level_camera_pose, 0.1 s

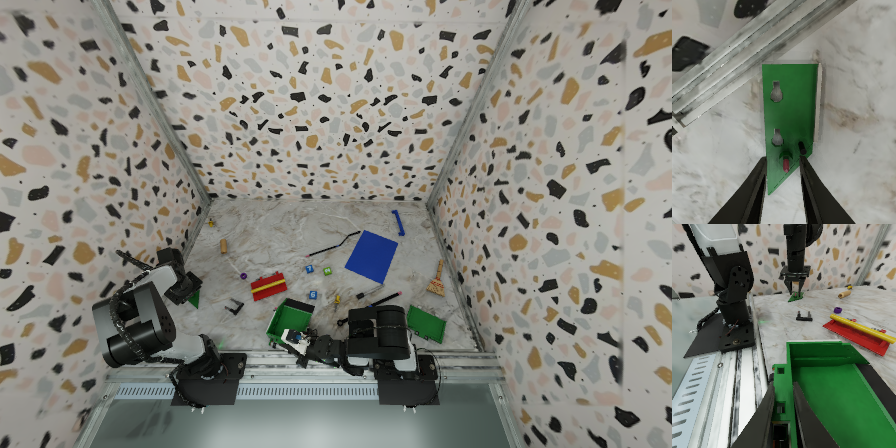R -137 823 195, -93 26 26, 27 0 96, 18. L -507 845 359, -23 96 16, 54 -1 84, 34. Camera 872, 3 76 64, 100 -4 0
R466706299407526526527500596018 L373711340477596516554499584034

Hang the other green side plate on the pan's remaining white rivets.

R466706299407526527528500596000 L374713340478596515554499584035
